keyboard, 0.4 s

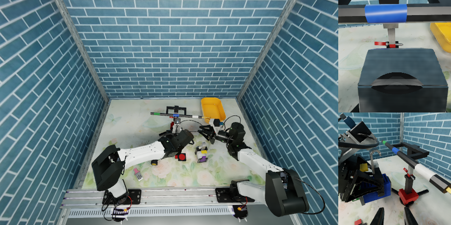R 184 666 425, -90 11 43, 43 0 90, 27. L 49 705 434, 7 52 85, 100 0 -9, 67. Camera 877, 1 77 64, 100 -1 0

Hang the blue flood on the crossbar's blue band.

L> x41
